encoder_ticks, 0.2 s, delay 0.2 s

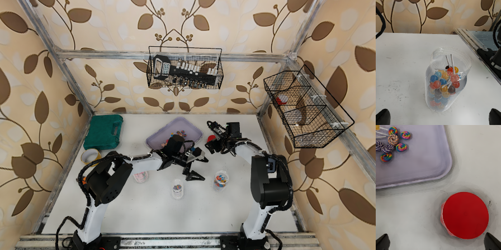R joints 3 108 68 -11 -22 -23, 468 -214 74, 55 41 -73, 58 -82 -2, 92. L joints -42 125 79 11 62 22, 284 -148 115, -30 -91 -27, -95 27 15, 96. Camera -61 -50 850, 64 -3 -77, -1 -100 2
2081,3279,2823,1919,1803,1781,92,1573,3474,2952,2177,2755,2299,96

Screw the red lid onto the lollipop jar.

2054,3344,2875,1962,1816,1804,93,1571,3525,2956,2238,2808,2383,97
